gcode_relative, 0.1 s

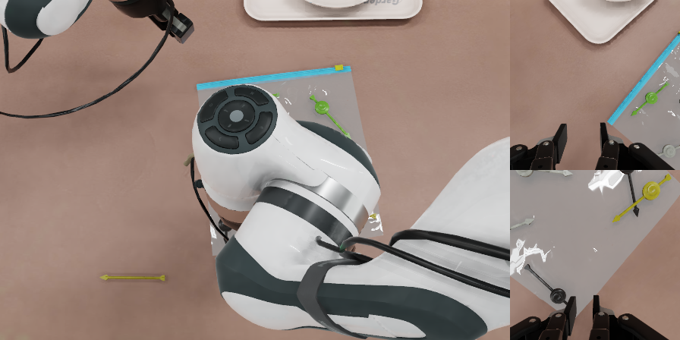R 210 33 66, -2 -1 -100, -66 -75 2, 23. L 501 157 126, 20 -17 -97, -65 -76 0, 40. Camera -1 0 865, 35 3 -94, 3 -100 -2

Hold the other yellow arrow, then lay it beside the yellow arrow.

T1 G91 G1 X5.6 Y-13.2 Z0.7 A0.0 B-0.1 C3.8 S23.0
T2 G91 G1 X0.0 Y0.0 Z0.0 A0.0 B0.0 C0.0 S39.4
